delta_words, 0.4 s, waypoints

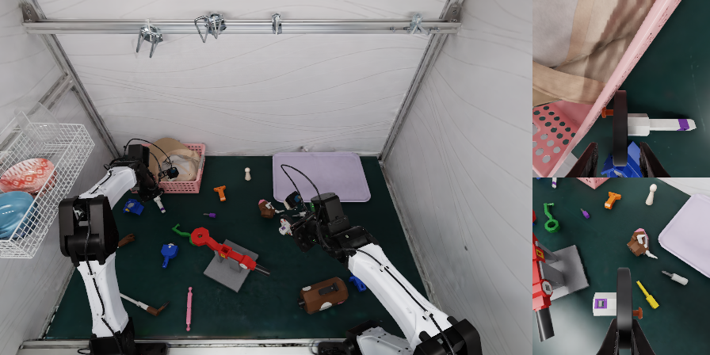R 84 713 417, -44 71 55, 77 -2 64, 12. L -420 826 637, -13 91 40, 52 40 -75, 36. Camera 900, 0 76 65, 100 0 0

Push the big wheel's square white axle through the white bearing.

R right 0 tipaway 0 close 12 L left 3 down 11 away 4 tipnear 1 open 1
